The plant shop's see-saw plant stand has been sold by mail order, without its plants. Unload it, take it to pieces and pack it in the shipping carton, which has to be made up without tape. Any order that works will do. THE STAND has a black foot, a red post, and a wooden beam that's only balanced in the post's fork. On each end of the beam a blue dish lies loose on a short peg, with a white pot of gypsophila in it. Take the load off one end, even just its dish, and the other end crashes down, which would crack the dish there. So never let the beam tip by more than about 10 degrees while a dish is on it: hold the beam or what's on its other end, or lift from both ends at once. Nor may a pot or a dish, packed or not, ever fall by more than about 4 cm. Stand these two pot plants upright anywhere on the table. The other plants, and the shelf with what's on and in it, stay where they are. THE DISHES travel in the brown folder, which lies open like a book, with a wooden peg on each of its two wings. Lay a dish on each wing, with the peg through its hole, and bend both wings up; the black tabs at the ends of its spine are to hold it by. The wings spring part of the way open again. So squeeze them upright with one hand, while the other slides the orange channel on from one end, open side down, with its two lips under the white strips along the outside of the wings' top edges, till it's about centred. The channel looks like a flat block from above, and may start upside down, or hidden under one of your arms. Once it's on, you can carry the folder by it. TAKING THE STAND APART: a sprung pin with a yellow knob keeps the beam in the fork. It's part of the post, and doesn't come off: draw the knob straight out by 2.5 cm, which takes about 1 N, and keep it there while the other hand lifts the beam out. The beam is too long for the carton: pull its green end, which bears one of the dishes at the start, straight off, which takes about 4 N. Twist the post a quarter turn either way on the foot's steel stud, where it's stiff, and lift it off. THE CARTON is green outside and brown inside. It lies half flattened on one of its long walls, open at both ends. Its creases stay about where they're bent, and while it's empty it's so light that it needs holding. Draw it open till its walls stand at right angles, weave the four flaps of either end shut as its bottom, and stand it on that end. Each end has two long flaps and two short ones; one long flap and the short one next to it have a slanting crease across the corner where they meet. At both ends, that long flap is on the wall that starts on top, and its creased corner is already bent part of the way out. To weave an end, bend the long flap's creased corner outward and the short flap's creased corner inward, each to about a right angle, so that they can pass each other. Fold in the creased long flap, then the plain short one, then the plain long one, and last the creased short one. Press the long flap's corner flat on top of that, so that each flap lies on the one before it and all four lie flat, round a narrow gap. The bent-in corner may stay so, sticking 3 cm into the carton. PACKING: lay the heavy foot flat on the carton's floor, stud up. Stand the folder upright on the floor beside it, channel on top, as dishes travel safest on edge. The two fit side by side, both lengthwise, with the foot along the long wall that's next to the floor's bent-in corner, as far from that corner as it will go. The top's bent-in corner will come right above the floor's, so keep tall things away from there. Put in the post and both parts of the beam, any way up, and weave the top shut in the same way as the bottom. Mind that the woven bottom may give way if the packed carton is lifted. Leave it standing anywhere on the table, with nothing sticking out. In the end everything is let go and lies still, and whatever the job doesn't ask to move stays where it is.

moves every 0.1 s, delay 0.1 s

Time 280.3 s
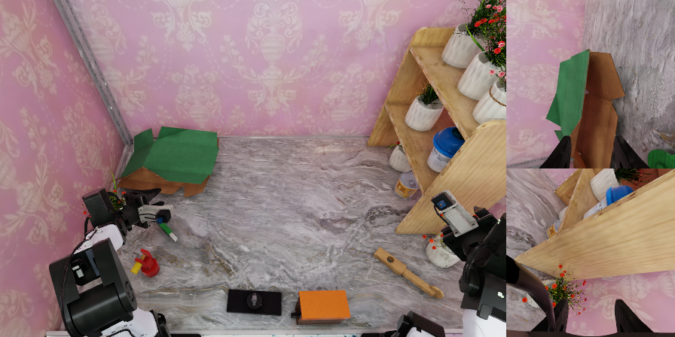C551 R620647337538542583560421513046 L431689379550536579506589455042

L506499517509506505500
L505499516508506504500
L503496515508505504500
L503495515508505504500
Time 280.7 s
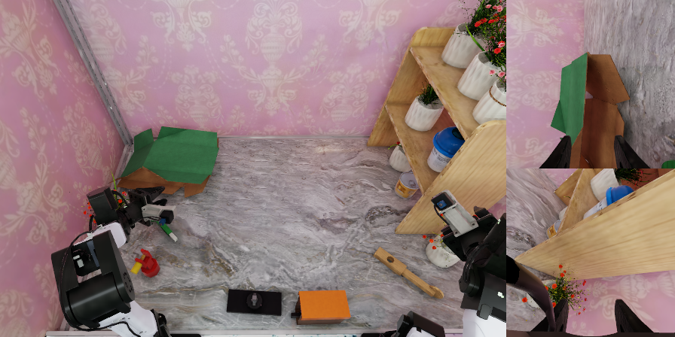C551 R620647337538542583560421513046 L433692382553534578501591459042

L503495515508504504500
L504496515507504504500
L502496512506503503500
L500494510505502502500
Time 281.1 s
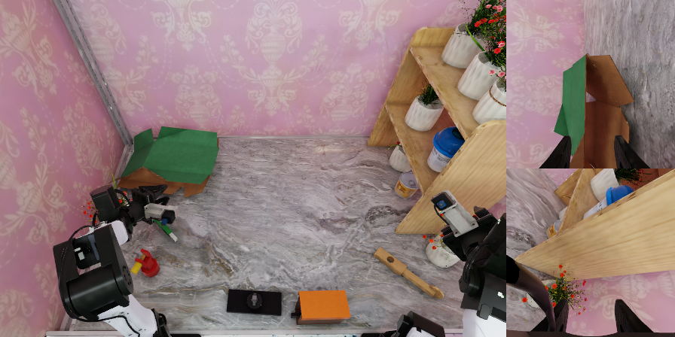C551 R620647337538542583560421513046 L434693384555533577497593463042

L499493508504502501500
L499493508503501501500
L499494508
L499496507
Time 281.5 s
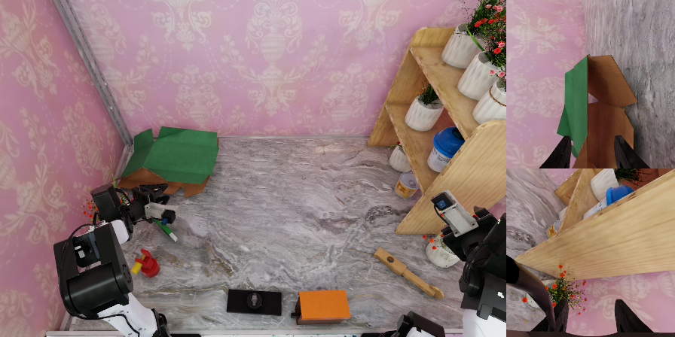C551 R620647337538542583560421513046 L434692384555532577496593464042

L499496507
L499496507
L499496507
L499496507
L499496507
L500497506
L500498503
